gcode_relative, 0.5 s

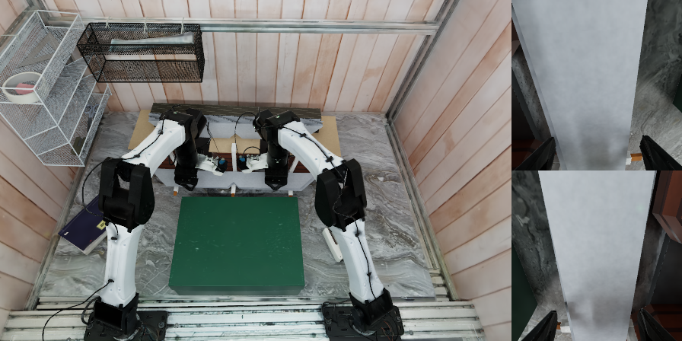R 410 -94 74, 0 0 -100, 100 -6 0, 74. L 419 169 66, -4 1 -100, -100 8 4, 74. Camera -123 -11 898, 56 -2 -83, -2 -100 1

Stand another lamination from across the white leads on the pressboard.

T1 G91 G1 X-0.1 Y-0.2 Z-3.0 A0.0 B0.0 C0.0 S73.7
T2 G91 G1 X-0.4 Y0.4 Z-2.6 A-0.1 B0.0 C0.1 S73.4
